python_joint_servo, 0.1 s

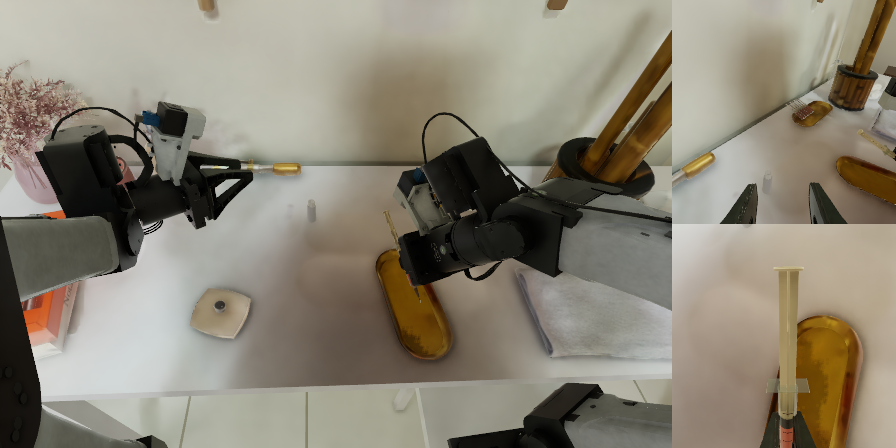R joints 24 67 43 -36 -3 10, 256 -106 105, 44 25 -86, 30 -95 -12, 9. L joints 9 88 40 29 68 10, 369 130 199, 49 -86 -12, -86 -50 12, 34. Camera -45 57 558, 64 -11 -76, -13 -99 4
right.servo_j([0.420, 1.165, 0.746, -0.628, -0.047, 0.168])
right.gripper.move(0.009)
left.servo_j([0.152, 1.531, 0.706, 0.506, 1.188, 0.174])
left.gripper.move(0.034)

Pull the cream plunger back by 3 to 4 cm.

right.servo_j([0.445, 1.262, 0.793, -0.720, 0.009, 0.276])
right.gripper.move(0.000)
